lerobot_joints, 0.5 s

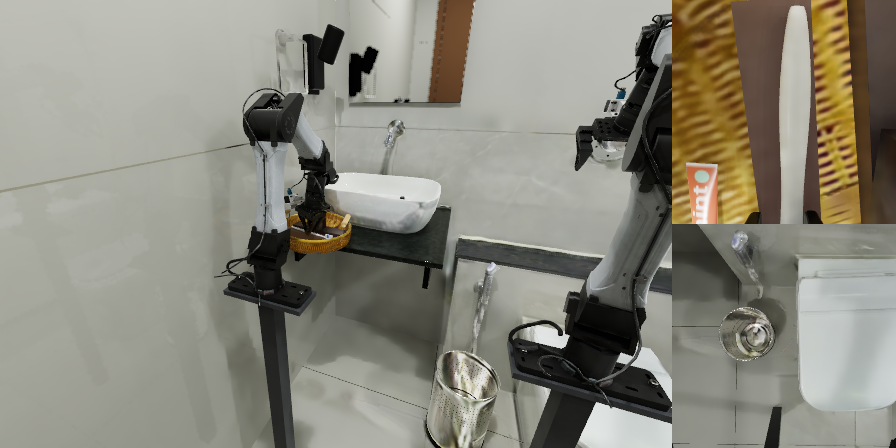R joints -12 78 98 -83 -7 -11, 282 -350 307, 47 2 -88, 2 -100 -2, 95. L joints 3 98 61 -51 -10 -74, 296 351 42, 3 17 -98, 97 -24 -2, 21. Camera -502 -73 429, 86 36 -38, 39 -92 0
{"right_j1.pos": -12.3, "right_j2.pos": 77.6, "right_j3.pos": 97.7, "right_j4.pos": -82.8, "right_j5.pos": -6.8, "right_j6.pos": -11.5, "right_grip.pos": 100, "left_j1.pos": 2.5, "left_j2.pos": 98.4, "left_j3.pos": 60.7, "left_j4.pos": -50.5, "left_j5.pos": -9.6, "left_j6.pos": -73.7, "left_grip.pos": 22}

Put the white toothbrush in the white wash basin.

{"right_j1.pos": -12.3, "right_j2.pos": 77.6, "right_j3.pos": 97.7, "right_j4.pos": -82.8, "right_j5.pos": -6.8, "right_j6.pos": -11.5, "right_grip.pos": 100, "left_j1.pos": 3.0, "left_j2.pos": 98.5, "left_j3.pos": 60.4, "left_j4.pos": -49.4, "left_j5.pos": -9.1, "left_j6.pos": -72.8, "left_grip.pos": 15}
